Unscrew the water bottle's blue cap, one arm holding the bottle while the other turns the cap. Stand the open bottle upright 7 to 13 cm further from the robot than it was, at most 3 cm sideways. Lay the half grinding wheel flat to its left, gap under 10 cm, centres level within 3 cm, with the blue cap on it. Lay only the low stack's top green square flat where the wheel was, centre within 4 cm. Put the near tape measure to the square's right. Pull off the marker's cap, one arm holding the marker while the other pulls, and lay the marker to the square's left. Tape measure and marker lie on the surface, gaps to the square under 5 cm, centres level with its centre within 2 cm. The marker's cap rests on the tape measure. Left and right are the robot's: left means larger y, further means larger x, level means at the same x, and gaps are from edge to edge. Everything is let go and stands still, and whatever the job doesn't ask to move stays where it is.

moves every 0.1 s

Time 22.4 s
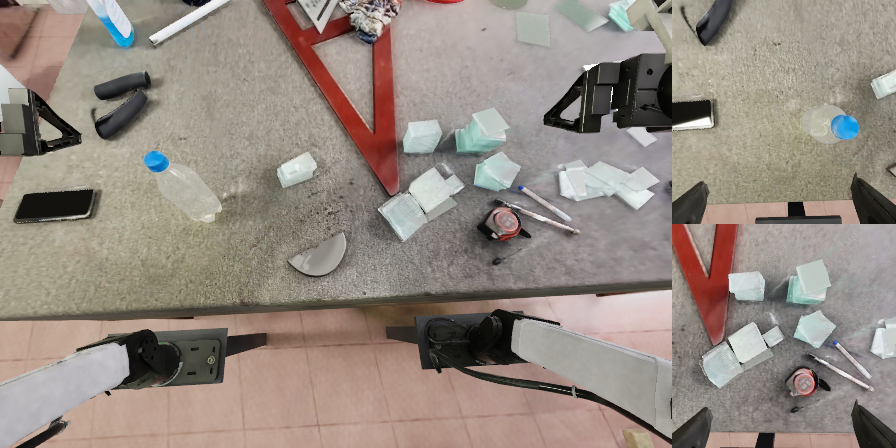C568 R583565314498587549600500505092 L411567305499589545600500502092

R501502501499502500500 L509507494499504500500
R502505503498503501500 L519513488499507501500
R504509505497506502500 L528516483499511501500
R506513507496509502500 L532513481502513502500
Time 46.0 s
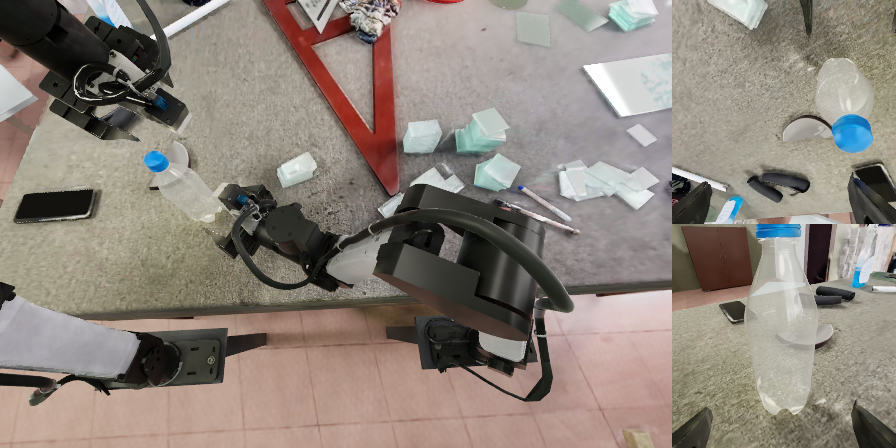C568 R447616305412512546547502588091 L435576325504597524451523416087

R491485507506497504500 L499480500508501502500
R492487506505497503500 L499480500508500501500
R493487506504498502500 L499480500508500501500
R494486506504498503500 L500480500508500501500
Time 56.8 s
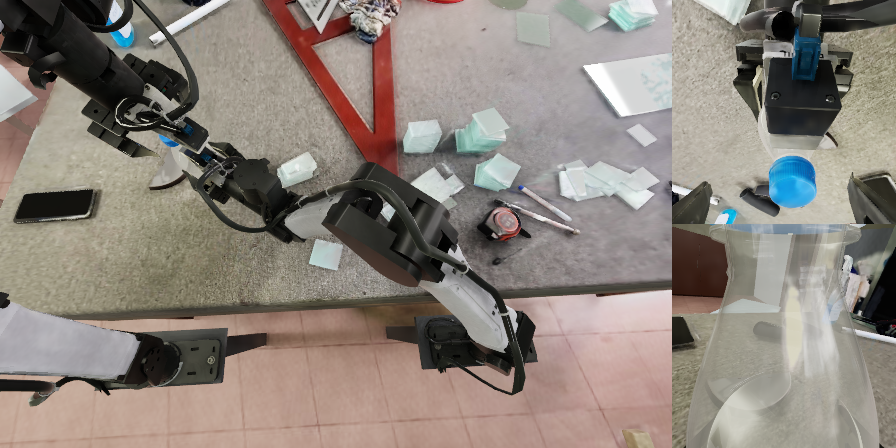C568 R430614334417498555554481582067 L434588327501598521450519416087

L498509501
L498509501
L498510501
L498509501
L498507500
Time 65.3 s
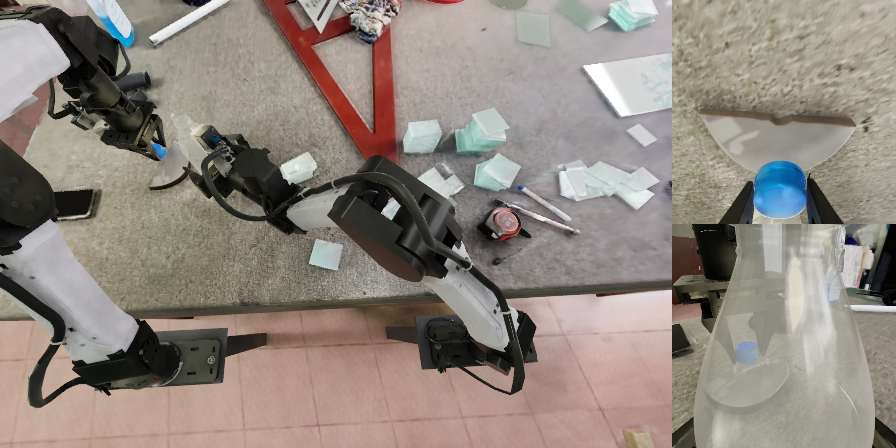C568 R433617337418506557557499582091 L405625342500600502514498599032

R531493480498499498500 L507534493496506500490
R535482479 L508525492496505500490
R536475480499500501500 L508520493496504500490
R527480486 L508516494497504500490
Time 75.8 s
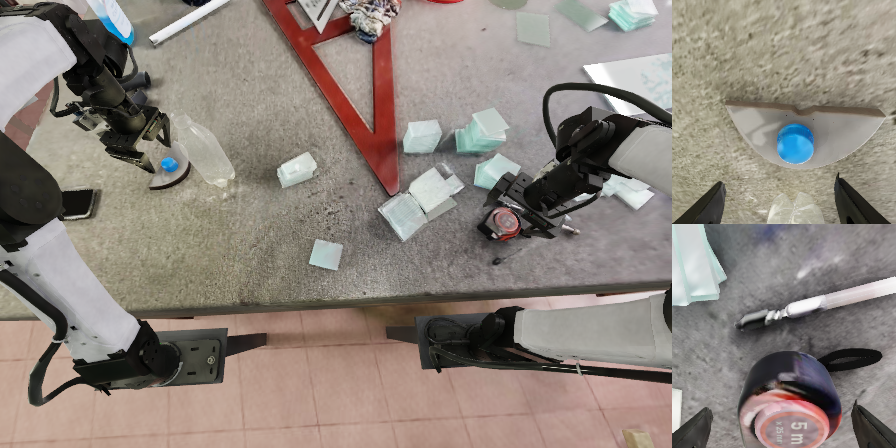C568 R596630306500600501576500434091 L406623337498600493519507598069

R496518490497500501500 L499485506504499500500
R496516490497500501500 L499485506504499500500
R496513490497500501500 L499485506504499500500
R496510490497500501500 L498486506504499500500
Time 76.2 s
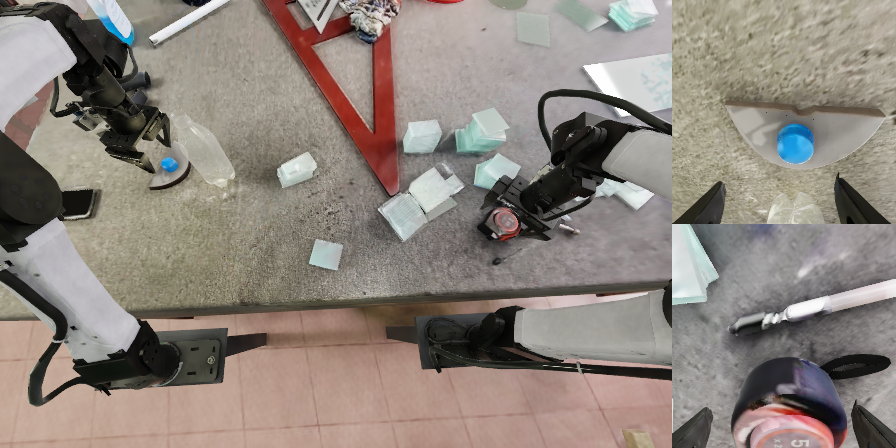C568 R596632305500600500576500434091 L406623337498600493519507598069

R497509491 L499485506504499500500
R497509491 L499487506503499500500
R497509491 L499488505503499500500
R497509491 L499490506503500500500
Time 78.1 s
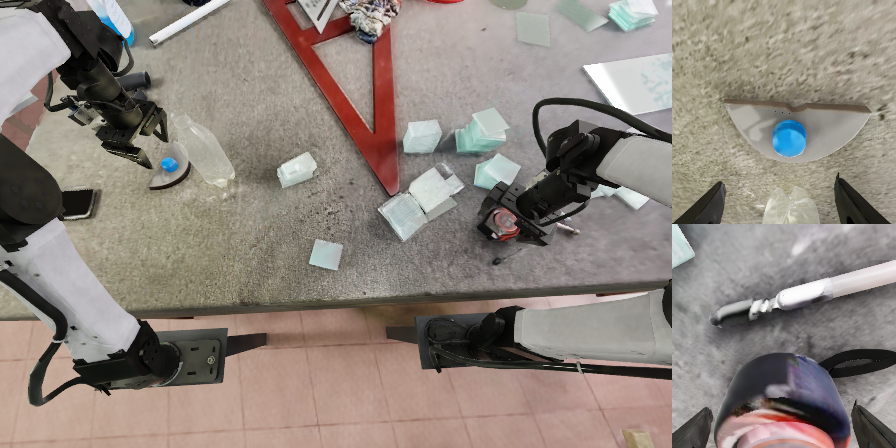C568 R595635303499600498576499434091 L406620339498600495519505598069

L499495502
L499497501
L500498501
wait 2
R500500501500500500493
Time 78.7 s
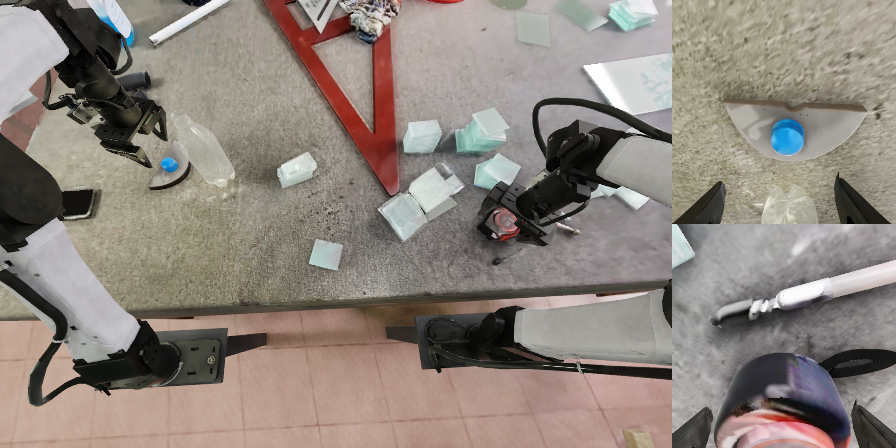C568 R595635303499600498576499434090 L406620339498600496519505598069

R500500501500500500493
R500500501500500500486
R500500500500500500486
R500500501500500500486
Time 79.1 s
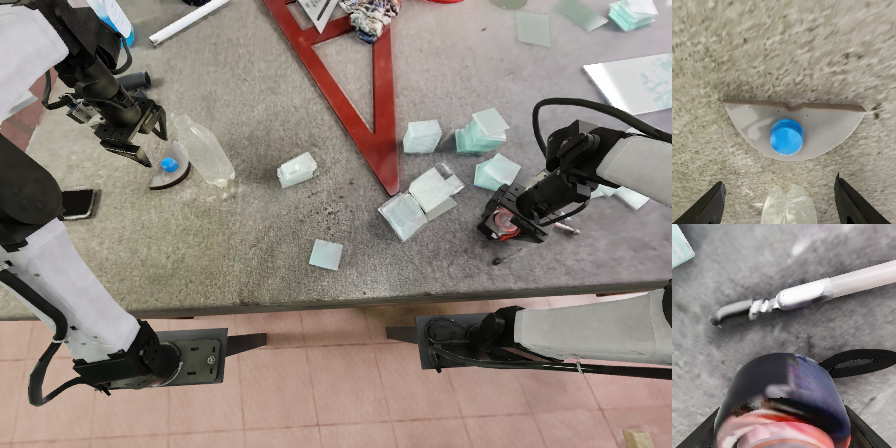C568 R595635303499600498576499434073 L406620339498600496519504598069

R500500501500500500486
R500500501500500500486
R500500501500500500493
R500500501500500500493
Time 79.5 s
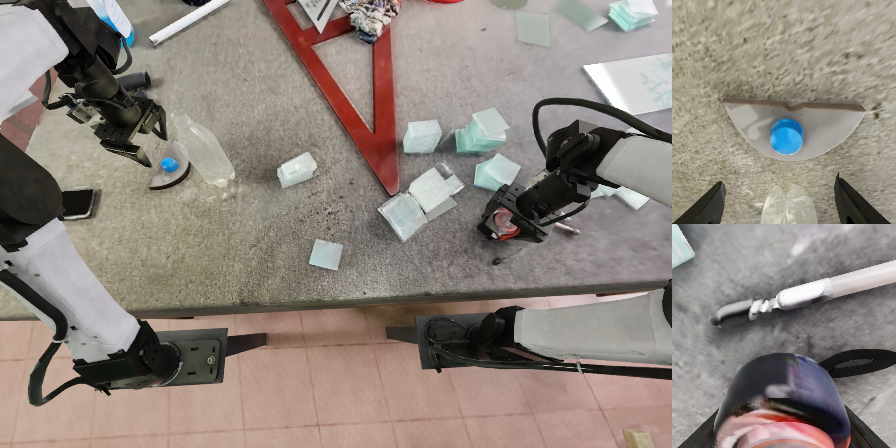C568 R595635303499600498576499434072 L406620339498600496519504598069

R500487501500500500493 L499498497501502500500
R500475500 L499497495501504501500
R493463501 L498495490501508501500
R488454508506500498490 L497492484501512502500
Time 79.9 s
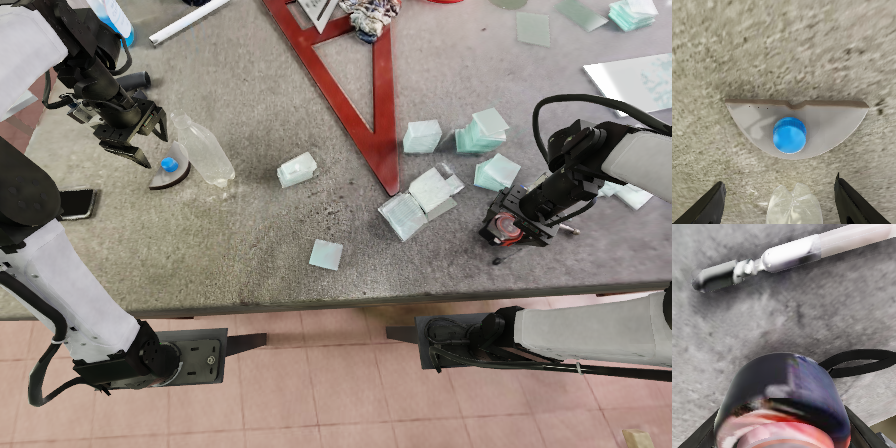C568 R593630299497600491576497435072 L406619338498600496523504597069

R485451511509501497490 L496491483502514502500
R476463507508502497490 L494490481502516503500
R468474502507503498490 L492491479501517504500
R462482498506504499490 L491492478501518504500
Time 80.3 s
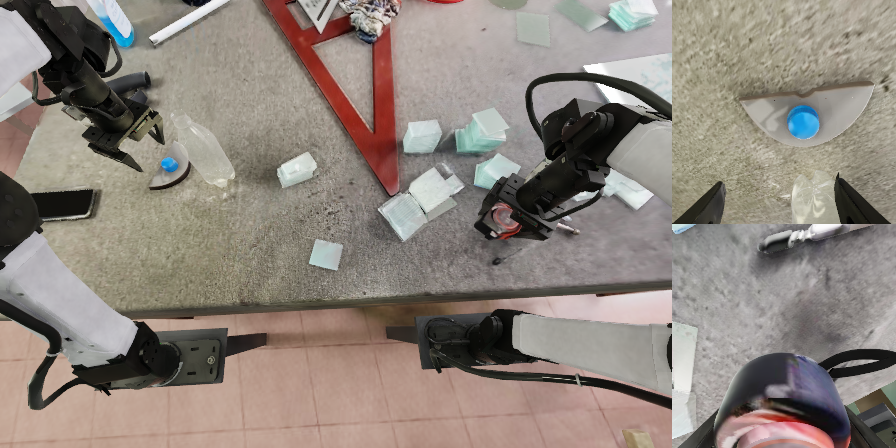C568 R584621299500600496578498437072 L406616333498600499538502592069

R460486493504505500490 L489493478501518505500
R458491487502506500490 L489493478501519505500
R458494485501507500490 L489493477501519505500
R459494485501507501490 L489493477500519505500
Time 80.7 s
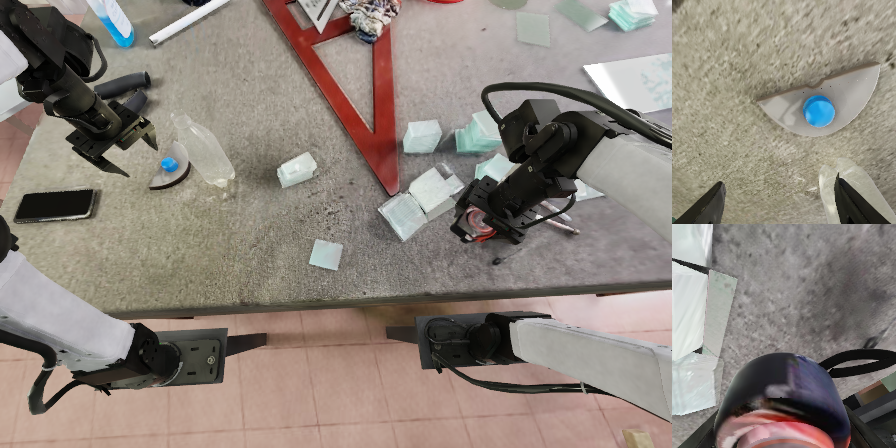C568 R570620296501600498579498438072 L405613328496600502554500584069

R459494485501508501490 L489493477500519505500
R459494485501508501490 L490494478501519505500
R459494484501508501490 L490495478501519505500
R459495484501508501490 L490494477500519505500
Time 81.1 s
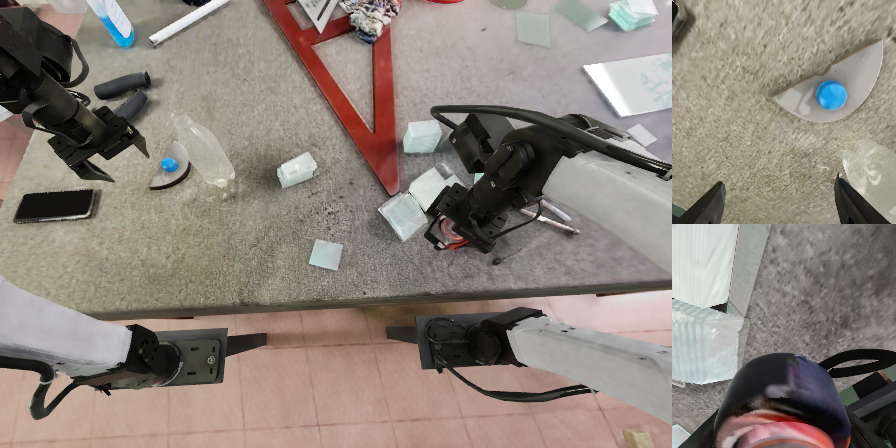C568 R556619292501600498578498438072 L403610323495600506569499573069

R460495484501508501490 L490495477500519505500
R459495485501509501490 L490496478500519505500
R459495486501509501490 L491496478500519505500
R458495488500508501490 L492496478500519505500
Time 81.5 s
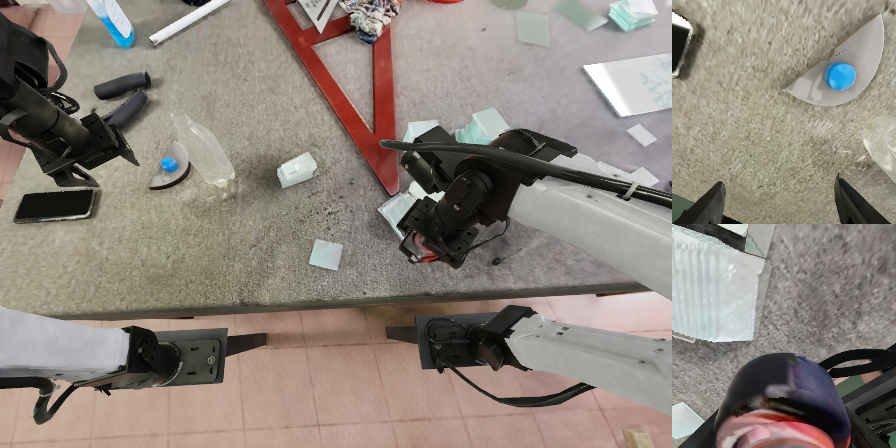C568 R544620286503600497578496437072 L401607317494599509581500559069

R457497491501508501490 L494497478501520505500
R454499494502508502490 L495497479501520505500
R454500495502508503490 L497498480500519505500
R459509496502507503490 L500499481500520504500
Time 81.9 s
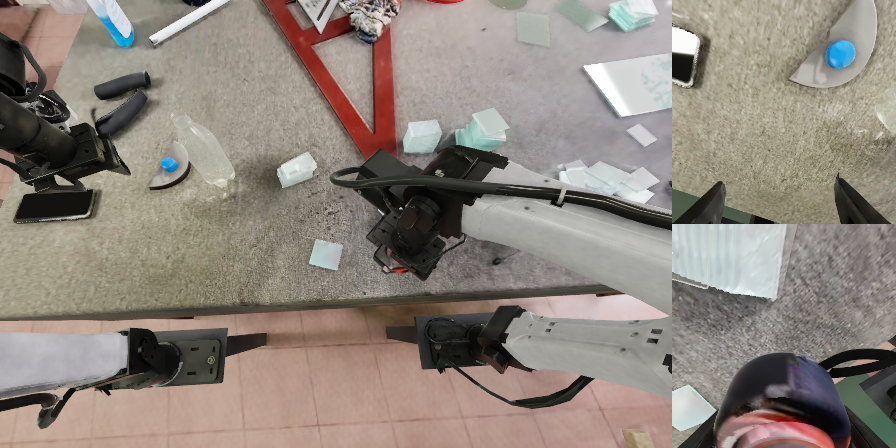C568 R531623282504600497576495436072 L400604312492599513590501543069

R464518497502507503490 L502500481500520504500
R471521496501506502490 L503501482500519504500
R484525494500505500490 L508500482501521504500
R494528494499504499490 L513501482501523503500
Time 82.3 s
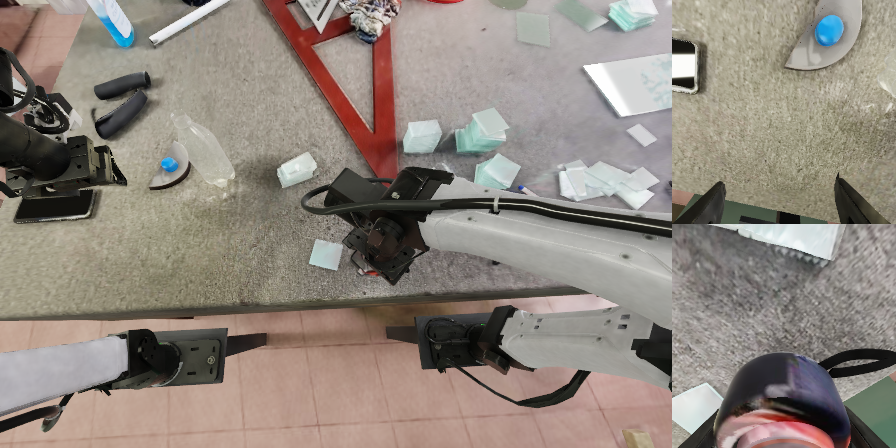C568 R522631282500600500574500433072 L401602307492598516597504525069

R500520495498503499490 L519501482501526503500
R502510495498502499490 L523502483501528504500
R500502497 L527503484501529503495
R498500498 L528503484501528503495
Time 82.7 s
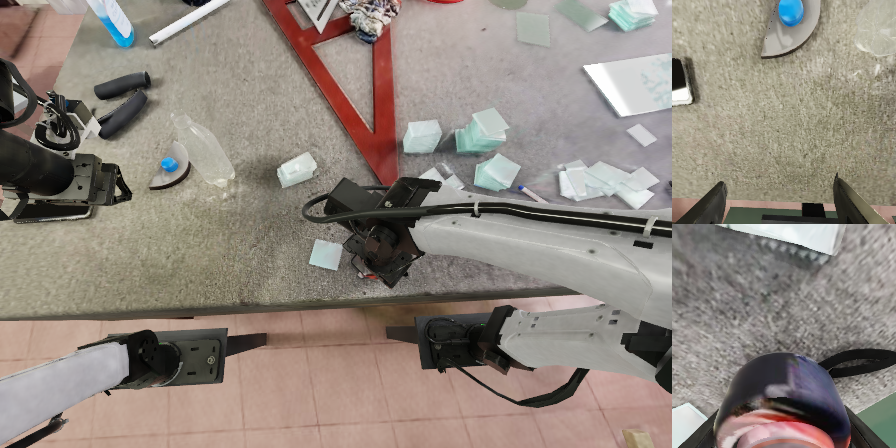C568 R522634281502600499574498433072 L407599302492597521600508499066

R498500498 L528503484501528503500
R498500498 L529504483500528503500
R498500498 L529505483500528503500
R498500498 L528506482499528502500
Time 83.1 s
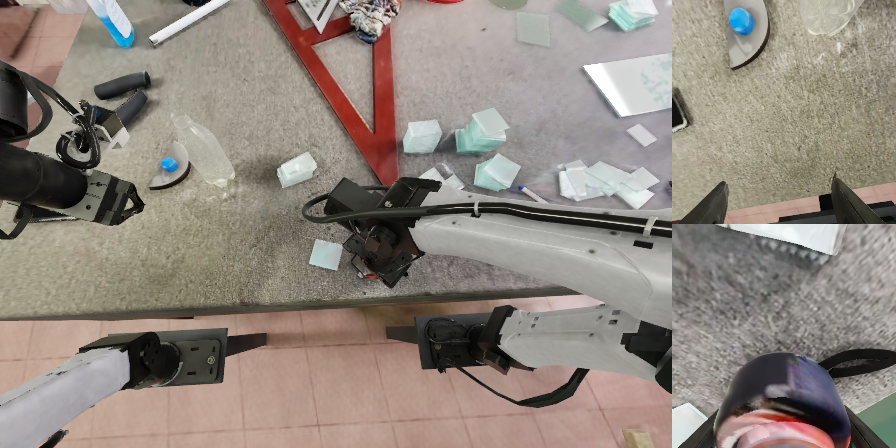C568 R522634281502600499574498432072 L416597298495596527595513471065

R498500498 L528506481499528502495
R498500498 L528506481499527502495
R498500498 L529506481499527503500
R499500498 L528506481499527503500
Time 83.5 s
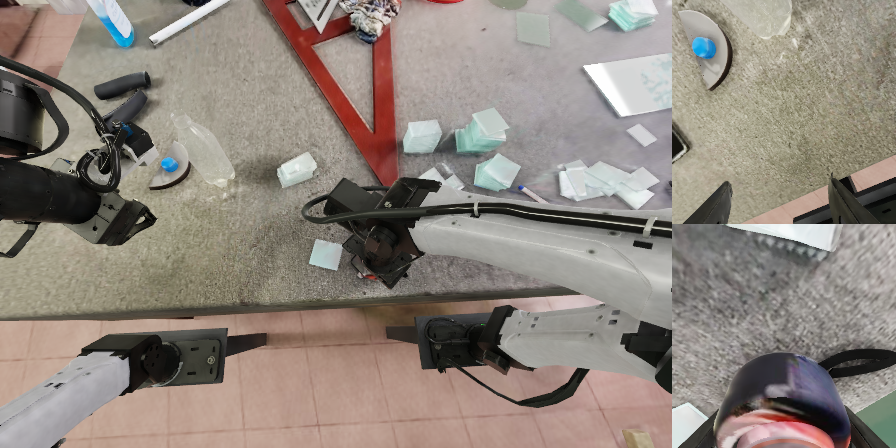C568 R522634281501600498573498432072 L424596293499595530583517447061

L527507482499526503500
L523507483499524503500
L518509485498519502500
L515509487498516502495
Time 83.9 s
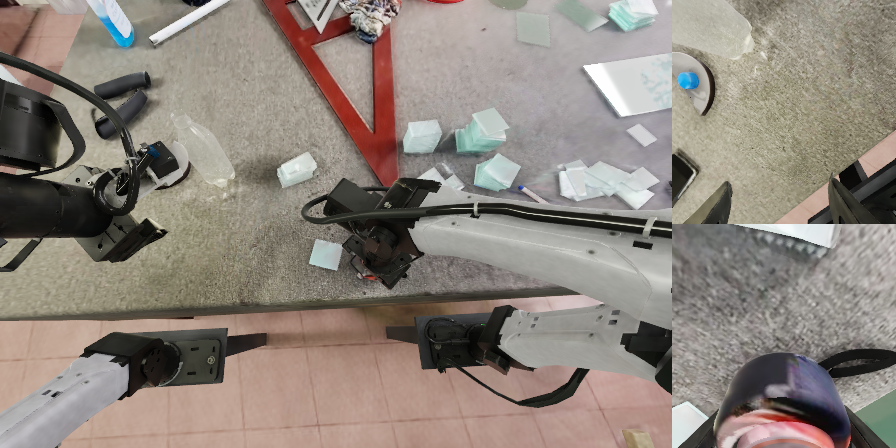C568 R522634281501600498573498431072 L431594290504595532568521430059

L514510488497514502495
L513510488497512501500
L510510489497511501500
L509510489497510501500
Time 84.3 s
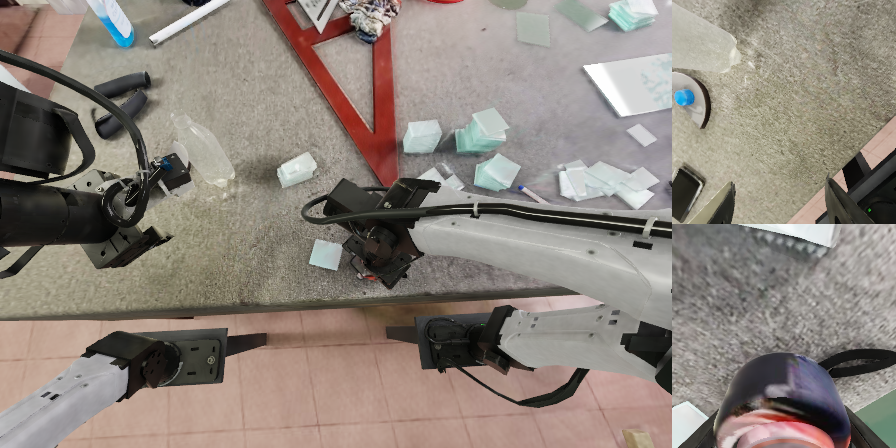C568 R522634281501600498573498432072 L434594288506595532559523422056

L508510491497508501500
L507510491497506501500
L506511492497505501500
L505510492497505501500
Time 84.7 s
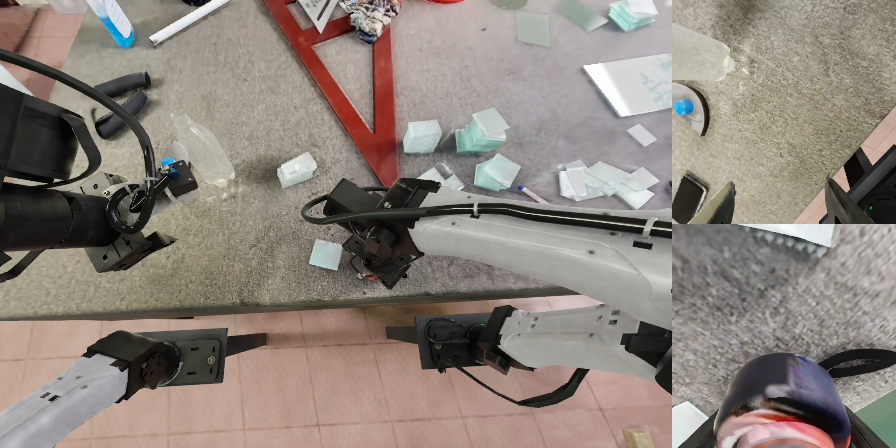C568 R522634281501600498573498432072 L437593287507594532554523419056

L505510492497505501500
L503511492497504501500
L502511493497503501500
L501511494497502500500
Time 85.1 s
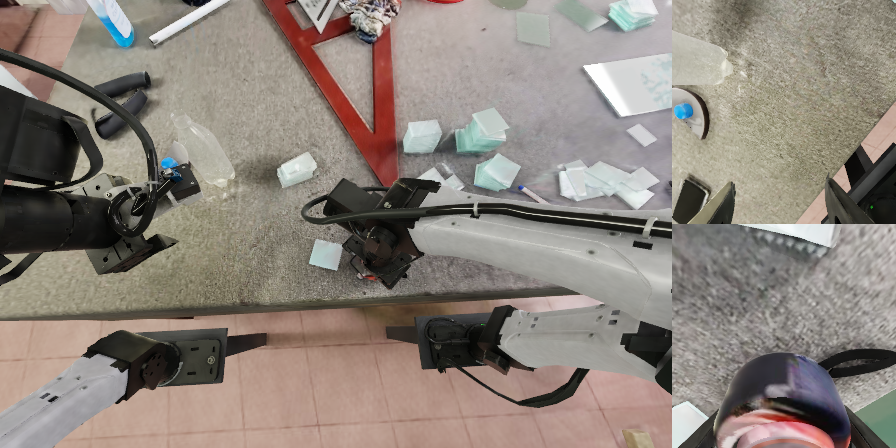C568 R522634281501600498573498432072 L437593287508594532552524418056

L501511494497502500500
L501511494497502500500
L501511494497501500500
L501511494496501500500
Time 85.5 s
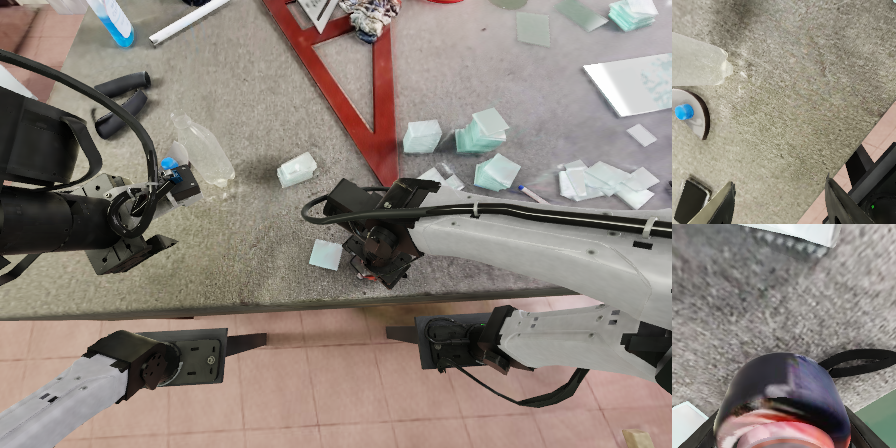C568 R522634281501600498573498432072 L437593287508594532551524417056

L501512494496501500500
L501511494496501500500
L501511495497501500500
L501511495497501500500
L501511495497501500500
L501511495496501500500
L501511495497501500500
L502509496
L502508496
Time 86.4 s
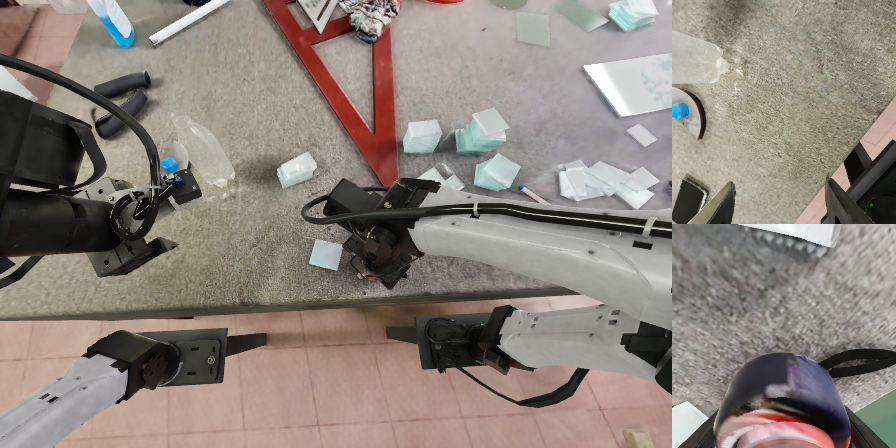C568 R522634281501600498573498432072 L437594286507595531551523417056

L502507497
L502506498
L502506498
L502506498
L502506498
L502506498
L502505498
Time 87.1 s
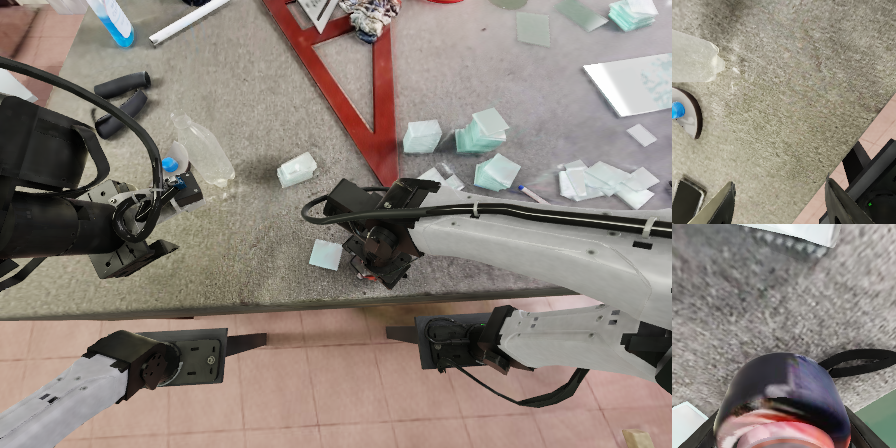C568 R522634281501600498573498432072 L437596285507595530550522416056

L502503499
hold
hold
hold
R500499500500500500521
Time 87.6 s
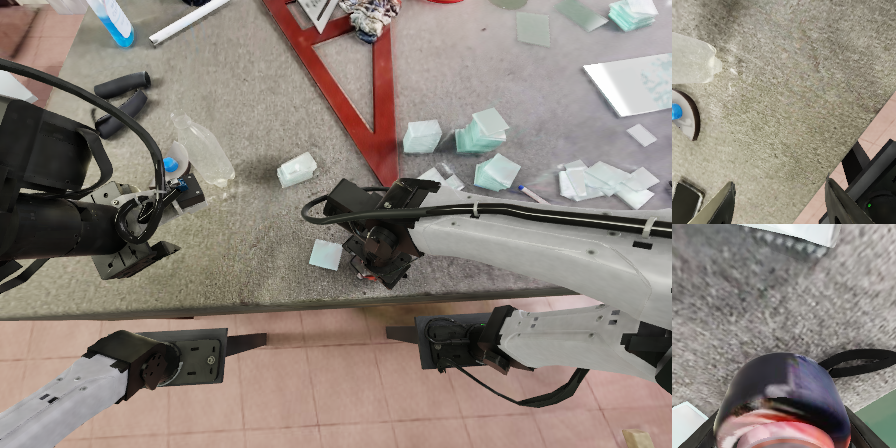C568 R522634281501600498573498432075 L437596285508595530550522416056

R500500500500500500521
R500499500500500500514
R500499500
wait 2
R499487500
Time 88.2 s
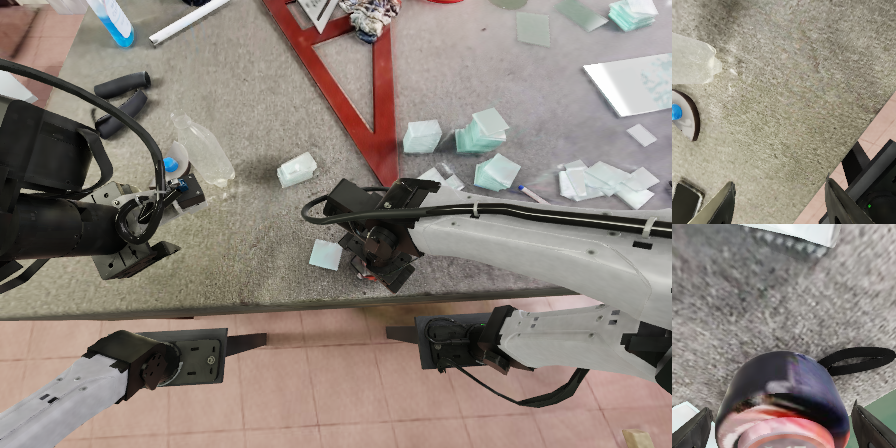C568 R522634280502600498573497432091 L437596285508595530550522416056

R499474501
R505455507502504502500
R510441514504508505500
R521452517505513505500
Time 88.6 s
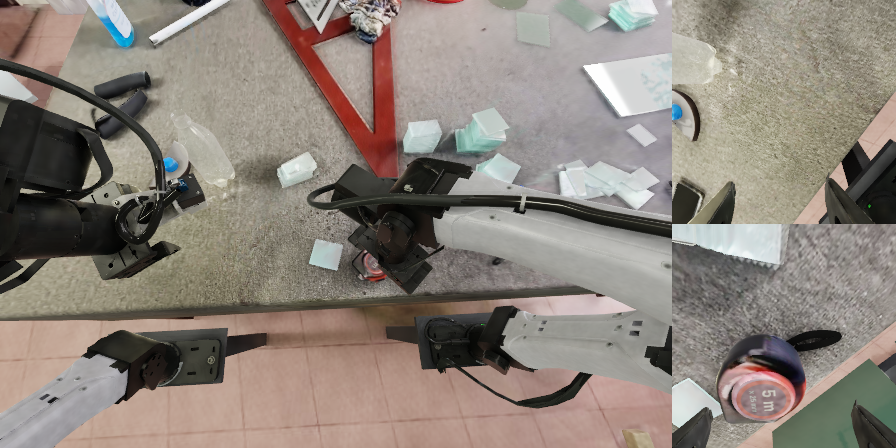C568 R527622280504600496570494429091 L437596285508595530550522416056

R528468521505516505500
R532481518503517502500
R536486516502517501500
R539490514501517500500
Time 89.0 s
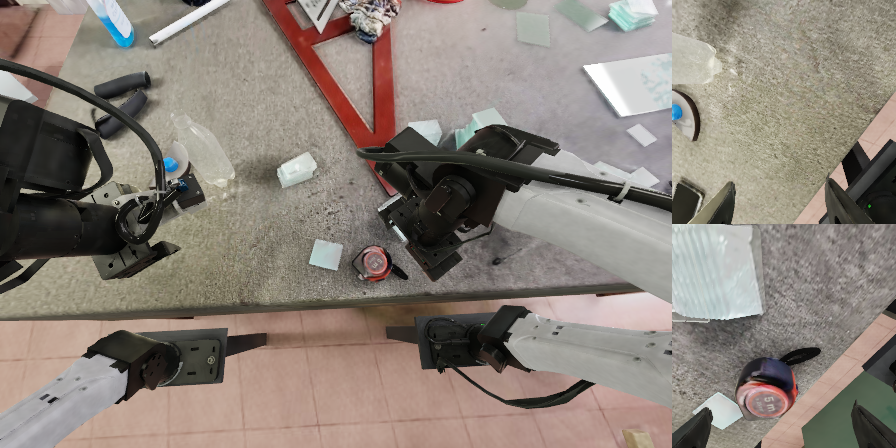C568 R538615285500600498555499416091 L437596285508595530550522416056

R541492512501516500500
R543496510500515499493
R543497510500514499493
R542498509500513499495
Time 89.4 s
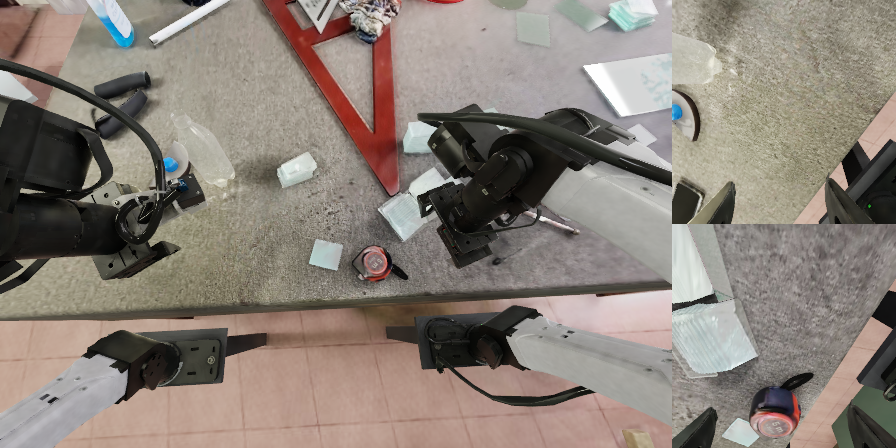C568 R551613289500600499536499407085 L437596285508595530550522416056

R543498509499513499493
R544498509499513499493
R542498509499512499500
R541497509500512500494
